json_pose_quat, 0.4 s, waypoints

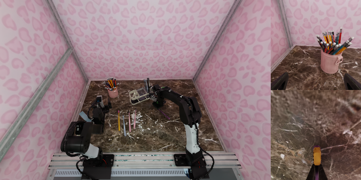R 390 -138 28, 4 1 -100, 62 -79 2, 6. L 390 314 158, 99 12 -6, 12 -99 -2, 92. Camera -112 51 889, 63 0 -77, 0 -100 -1
{"right": {"position": [0.390, -0.138, 0.028], "rotation": [0.003, 0.945, 0.328, 0.018], "gripper": 0.006}, "left": {"position": [0.390, 0.314, 0.158], "rotation": [0.047, -0.728, -0.035, -0.683], "gripper": 0.092}}

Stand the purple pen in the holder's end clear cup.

{"right": {"position": [0.400, -0.134, 0.141], "rotation": [-0.048, 0.932, 0.289, 0.214], "gripper": 0.000}}
